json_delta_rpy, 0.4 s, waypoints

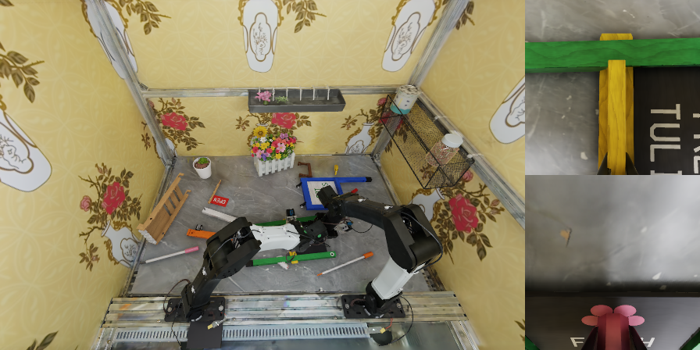R 260 -157 32, -3 26 -96, -100 -10 0, 22. L 249 -44 31, 50 5 -87, 10 -99 0, 10. Camera -140 64 889, 65 0 -76, -1 -100 -1

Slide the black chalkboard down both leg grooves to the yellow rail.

{"right": {"position": {"x": 3.1, "y": 1.8, "z": 0.0}, "rotation": {"roll": 0.6, "pitch": 0.3, "yaw": 0.0}, "grip": 0.00}, "left": {"position": {"x": 0.4, "y": 0.1, "z": 0.3}, "rotation": {"roll": 0.0, "pitch": -0.1, "yaw": 0.1}, "grip": 0.00}}
